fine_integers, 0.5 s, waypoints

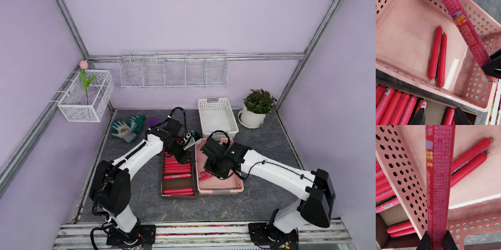R 225 -46 136, 25 17 -95, -39 -88 -26, 16. L 279 40 145, -4 -64 -77, -85 -38 36, 32. Camera -113 67 870, 64 -1 -77, -2 -100 0
22461,-4598,13575,-28336,6313,-3022,1619,27882,4037,14528,21595,-12295,4005,3175

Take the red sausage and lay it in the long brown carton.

22911,-1601,14914,-25637,6417,-4266,968,28310,244,18348,21483,-8782,3306,3234
